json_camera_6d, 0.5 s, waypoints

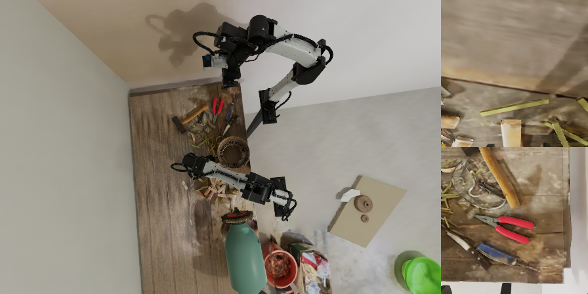R 7 -296 706, -43 18 89, -12 -98 14, 94. L -40 100 926, 18 5 98, -33 -94 11, 31. Camera 960, 0 -14 -99
{"right": {"position": [0.007, -0.296, 0.706], "rotation": [-0.896, 0.043, -0.441, -0.117, -0.983, 0.142], "gripper": 0.094}, "left": {"position": [-0.040, 0.100, 0.926], "rotation": [-0.926, 0.342, 0.157, -0.328, -0.938, 0.110], "gripper": 0.031}}

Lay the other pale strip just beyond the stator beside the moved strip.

{"right": {"position": [0.007, -0.296, 0.706], "rotation": [-0.896, 0.043, -0.441, -0.117, -0.983, 0.142], "gripper": 0.094}, "left": {"position": [-0.034, 0.105, 0.946], "rotation": [-0.915, 0.353, 0.194, -0.328, -0.933, 0.148], "gripper": 0.032}}
